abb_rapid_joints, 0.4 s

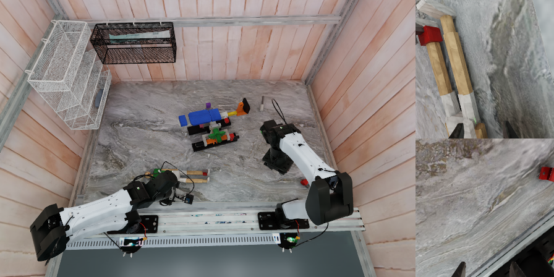R joints 14 78 58 -79 9 55, 179 -288 106, -13 -20 -97, -62 -75 24, 40. L joints -58 50 21 -27 -7 57, 138 124 45, 39 -39 -83, -81 28 -51, 34. Camera -148 -5 966, 49 0 -87, -2 -100 -1
T_ROB_R: MoveAbsJ [13.8,78.1,57.9,-79.3,9.4,54.8], vmax, fine, tool0;
T_ROB_R: g_MoveTo 39.5;
T_ROB_L: MoveAbsJ [-57.7,50.0,20.8,-27.1,-7.4,57.4], vmax, fine, tool0;
T_ROB_L: g_MoveTo 34.2;

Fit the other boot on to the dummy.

T_ROB_R: MoveAbsJ [-0.1,81.5,55.7,-74.9,11.6,73.7], vmax, fine, tool0;
T_ROB_R: g_MoveTo 40.3;
T_ROB_L: g_MoveTo 34.3;
